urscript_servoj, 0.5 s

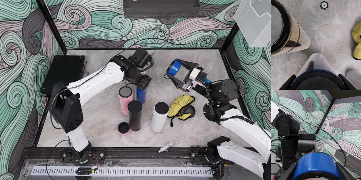R joints 25 56 29 50 -37 -14, 236 -92 380, 43 84 33, 70 -54 46, 63. L joints -43 98 87 -52 -3 -7, 311 29 193, 37 -26 -89, -58 -82 -1, 67. Camera -176 46 858, 55 1 -83, 1 -100 -1
servoj([0.4327, 0.9767, 0.5015, 0.8788, -0.6425, -0.2468]) # right
rq_move(93) # right
servoj([-0.7532, 1.7070, 1.5117, -0.9120, -0.0600, -0.1192]) # left
rq_move(81) # left

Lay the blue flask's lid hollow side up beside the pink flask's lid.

servoj([0.5362, 0.9511, 0.4457, 0.9683, -0.4426, -0.1714]) # right
rq_move(132) # right
servoj([-0.7608, 1.6513, 1.6160, -1.0922, -0.0454, -0.1429]) # left
rq_move(42) # left
